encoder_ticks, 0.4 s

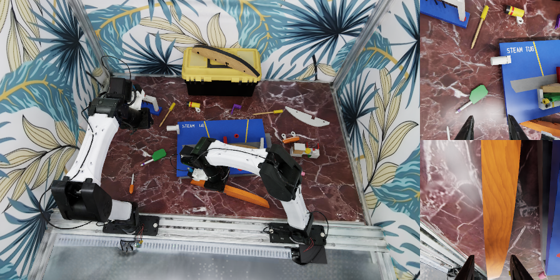R joints 64 118 91 -81 4 -10, 146 -25 65, -9 -30 -95, 97 -26 -1, 35. L joints -2 76 78 -64 12 -7, 313 259 223, 42 -22 -88, -2 -97 24, 34. Camera -179 10 979, 50 2 -87, 5 -100 1
2777,3388,3087,1125,2096,1931,35,2026,2918,2932,1319,2189,1967,34

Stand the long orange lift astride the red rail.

2771,3355,3017,1210,2096,1927,36,2026,2918,2932,1319,2189,1967,35
